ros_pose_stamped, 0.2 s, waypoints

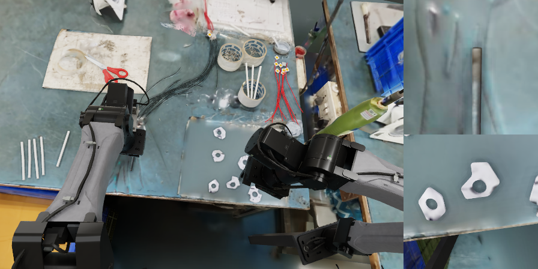R 205 -83 143, 11 15 -98, -55 -82 -19, 56. L 389 204 70, 14 -5 -99, -32 -95 0, 32. Camera 128 152 744, 35 -22 -91, -26 -96 13
right_pose: {position: {x: 0.2053, y: -0.0832, z: 0.1429}, orientation: {x: -0.952, y: 0.291, z: -0.031, w: 0.088}}
right_gripper: {position: 0.0556}
left_pose: {position: {x: 0.3889, y: 0.2043, z: 0.0702}, orientation: {x: 0.984, y: -0.163, z: 0.074, w: 0.014}}
left_gripper: {position: 0.0322}

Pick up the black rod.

right_pose: {position: {x: 0.2491, y: -0.0744, z: 0.1429}, orientation: {x: -0.960, y: 0.264, z: -0.055, w: 0.079}}
right_gripper: {position: 0.0547}
left_pose: {position: {x: 0.3842, y: 0.2038, z: 0.0647}, orientation: {x: 0.985, y: -0.161, z: 0.062, w: 0.009}}
left_gripper: {position: 0.0323}
